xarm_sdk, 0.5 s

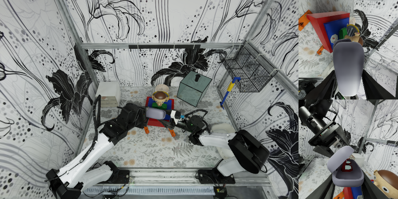R 260 20 275, 32 93 18, 91 -36 23, 54. L 262 99 295, 69 -52 -50, 59 0 81, 56. Camera -137 80 901, 63 1 -77, 0 -100 -1
right.set_servo_cartesian([259.8, 19.8, 275.1, 51.3, -72.8, -161.5])
right.set_gripper_position(483)
left.set_servo_cartesian([262.0, 98.7, 295.4, 121.8, 17.9, 64.0])
left.set_gripper_position(497)

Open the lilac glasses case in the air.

right.set_servo_cartesian([263.8, 16.1, 278.0, 32.0, -75.8, -145.7])
right.set_gripper_position(337)
left.set_servo_cartesian([255.4, 103.7, 304.7, 91.1, 16.9, 63.6])
left.set_gripper_position(358)
